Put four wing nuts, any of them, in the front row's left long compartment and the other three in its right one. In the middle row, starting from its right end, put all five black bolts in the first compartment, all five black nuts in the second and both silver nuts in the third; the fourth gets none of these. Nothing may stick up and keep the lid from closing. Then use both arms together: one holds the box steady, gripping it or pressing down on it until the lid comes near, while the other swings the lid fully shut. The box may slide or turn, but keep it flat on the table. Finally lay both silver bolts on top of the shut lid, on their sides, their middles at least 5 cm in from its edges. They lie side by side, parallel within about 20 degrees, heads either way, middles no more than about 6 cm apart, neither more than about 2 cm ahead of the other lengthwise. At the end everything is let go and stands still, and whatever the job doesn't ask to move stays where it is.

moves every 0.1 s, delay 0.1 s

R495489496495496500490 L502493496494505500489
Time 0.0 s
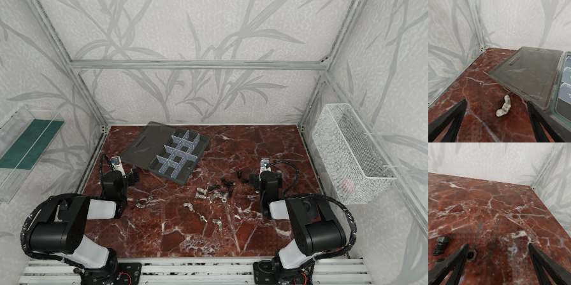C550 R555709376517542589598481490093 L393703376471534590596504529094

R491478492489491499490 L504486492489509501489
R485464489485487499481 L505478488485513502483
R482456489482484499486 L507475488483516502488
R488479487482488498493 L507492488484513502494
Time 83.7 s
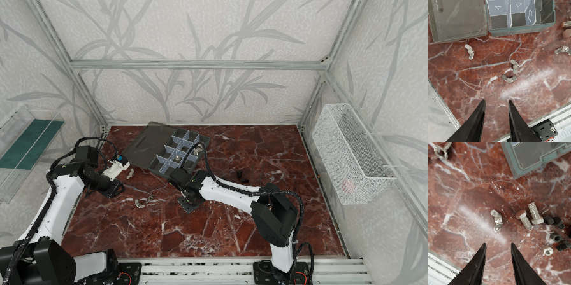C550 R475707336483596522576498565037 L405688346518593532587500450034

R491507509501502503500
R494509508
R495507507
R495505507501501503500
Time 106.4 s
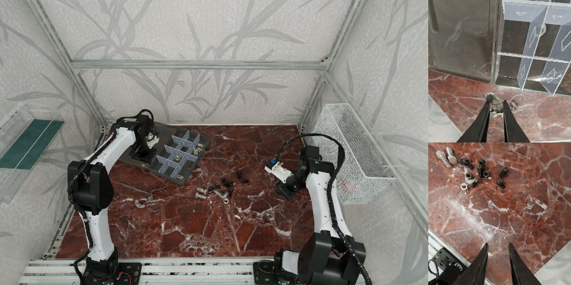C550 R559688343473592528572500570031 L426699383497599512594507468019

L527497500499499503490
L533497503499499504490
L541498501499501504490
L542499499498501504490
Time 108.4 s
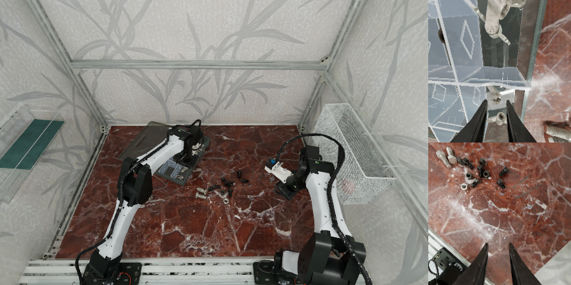C550 R559688343473592528572500570031 L463716390494599516590513459025

L497496505
L497496504
L497496504
L492483492497499503500
L486471481491498505500
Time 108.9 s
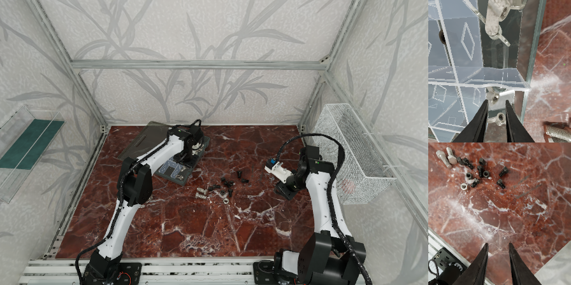C550 R559688343473592528572500570031 L463716390493599516590513459025

L492450491498498499505
L499438503504497493505
L488445489504496492515
L474447474503495492512
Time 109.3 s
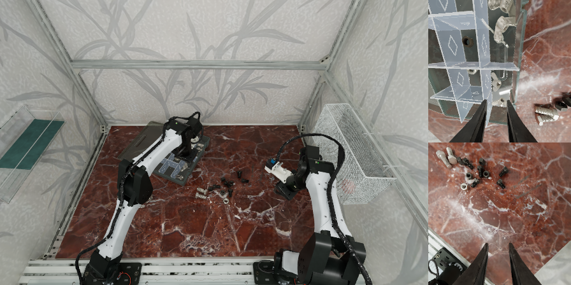C550 R559688343473592528572500570031 L464700391497598519591510460034

L462464461499495495511
L465468467502496494505
L471476473504497494500
L480486480503498495500
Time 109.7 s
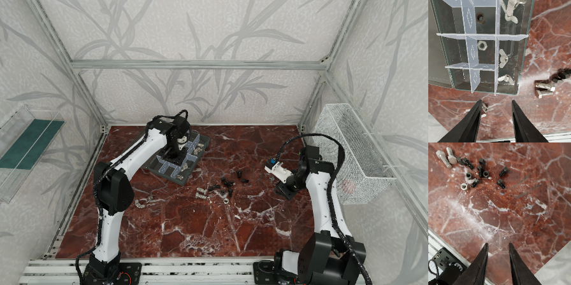C550 R559688343473592528572500570031 L452693377498599515593507464044

L479490480502499495500
L477491479503499495500
L471491472503500495500
L477487479504500495500
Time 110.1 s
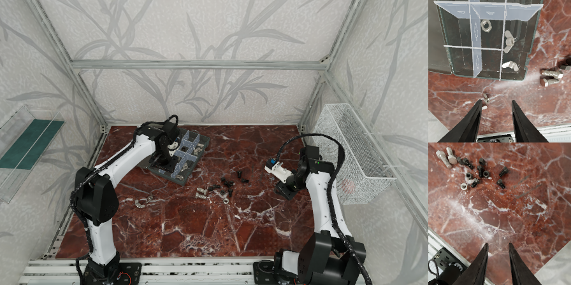C550 R559688343473592528572500570031 L444694367499599512594505466044

L478489481505500495500
L476494480505499495500
L470500473503499496500
L476497480504499496500
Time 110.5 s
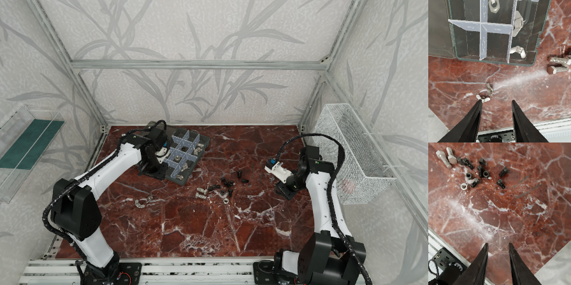C550 R559688343473592528572500570031 L435694358501599513595503469044

L481503484504499496500
L482513485503499497500
L479523481501498498500
L483517487502499498500
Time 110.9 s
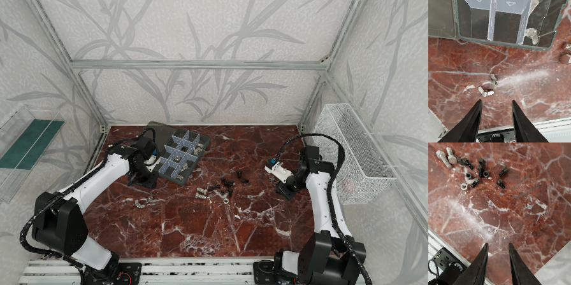C550 R559688343473592528572500570031 L428699351501599512596502472044

L490515495503500497500
L496515502504500497500
L498517502503500497500
L498516502502500498500
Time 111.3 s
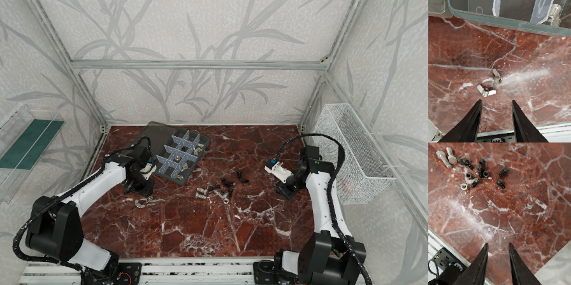C550 R559688343473592528572500570031 L425705348501599512596502473044

L498512503
L498511503
L498511502
L498511501500500499500
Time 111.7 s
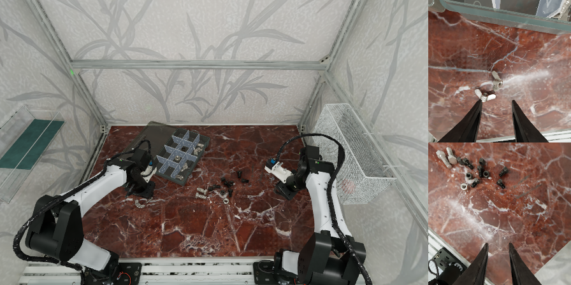C550 R559688343473592528572500570031 L425709349502599513596502474044

L498511501
L498512501
L498512500
L498509500
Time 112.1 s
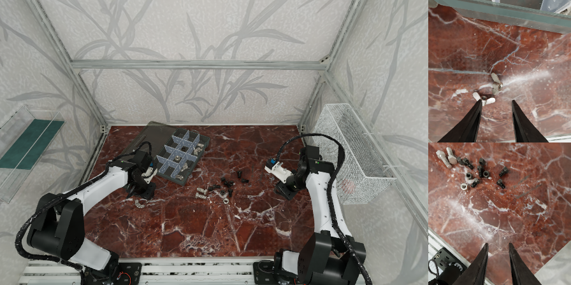C550 R559688343473592528572500570031 L425712349502599513596502474044

L498505500
L498503500
L498503500
L497503499
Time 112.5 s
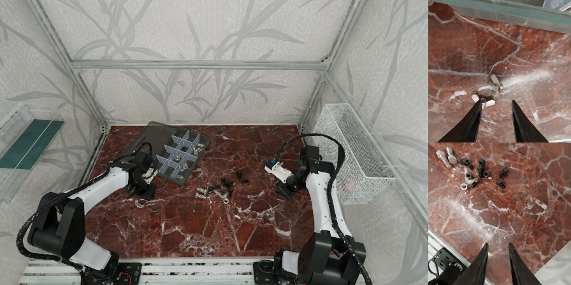C550 R559688343473592528572500570031 L425712349502599514596502474044

L497503499
L497503499
L498503499
L498503498
L498503498
L498503498
L498503498
L498503498
L498502499
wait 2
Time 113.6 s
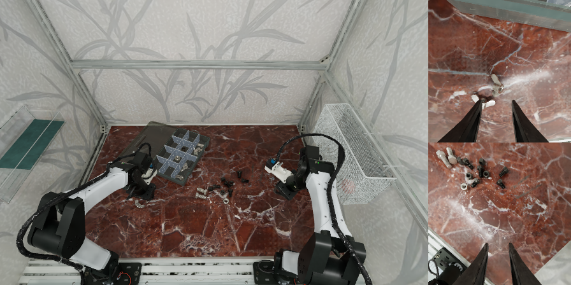C550 R559688343473592528572500570031 L425713349502599513597501474044

hold
hold
L500505501499500499500
L500510502
L500515503
